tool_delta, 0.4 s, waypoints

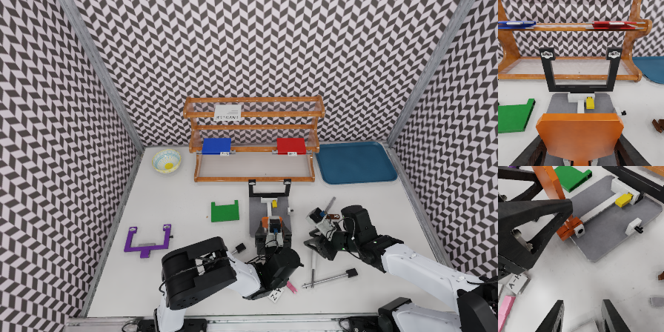R 179 800 349, -66 66 35, 58 15 80, 38. L 56 775 389, -1 16 99, 100 0 1, 63. Camera 875, -2 77 64, 100 2 0

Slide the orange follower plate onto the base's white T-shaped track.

R500500500500500500501 L501500504500500500459
